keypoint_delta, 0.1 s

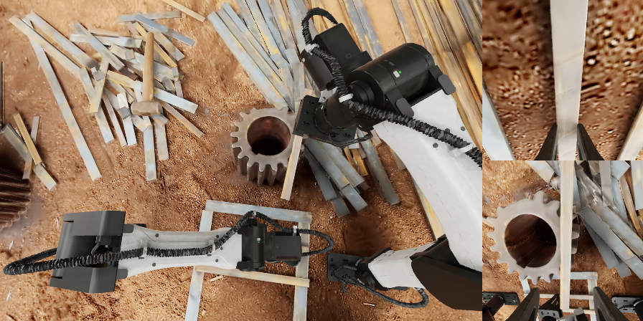R 119 477 213, -12 97 19, 96 16 -25, 54. L -9 701 -16, 2 100 -1, -11 -1 -99, 19. Camera 727, -6 95 30, 100 6 0

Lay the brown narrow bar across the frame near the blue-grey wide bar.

R490523520506510479516500475 L500500500496500465504500535
